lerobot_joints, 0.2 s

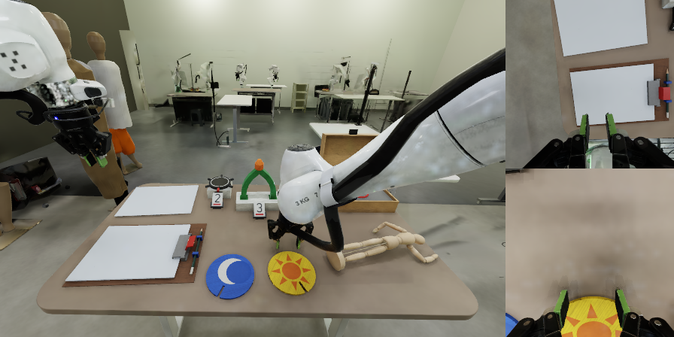R joints 36 0 1 -137 0 137 39, 391 -112 22, 0 0 -100, 0 -100 0, 60. L joints -14 -35 14 -130 9 106 -3, 417 439 303, 18 0 -98, 1 -100 0, 22. Camera -87 5 555, 89 0 -46, 1 -100 1
{"right_j1.pos": 35.9, "right_j2.pos": 0.2, "right_j3.pos": 0.6, "right_j4.pos": -136.8, "right_j5.pos": 0.2, "right_j6.pos": 136.9, "right_j7.pos": 38.7, "right_grip.pos": 72, "left_j1.pos": -13.7, "left_j2.pos": -35.4, "left_j3.pos": 13.7, "left_j4.pos": -129.8, "left_j5.pos": 9.0, "left_j6.pos": 105.9, "left_j7.pos": -3.4, "left_grip.pos": 27}

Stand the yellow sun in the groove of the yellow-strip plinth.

{"right_j1.pos": 35.9, "right_j2.pos": 0.5, "right_j3.pos": 0.6, "right_j4.pos": -137.0, "right_j5.pos": -0.1, "right_j6.pos": 137.6, "right_j7.pos": 38.5, "right_grip.pos": 72, "left_j1.pos": -13.6, "left_j2.pos": -35.6, "left_j3.pos": 13.7, "left_j4.pos": -129.8, "left_j5.pos": 9.0, "left_j6.pos": 105.7, "left_j7.pos": -3.4, "left_grip.pos": 27}
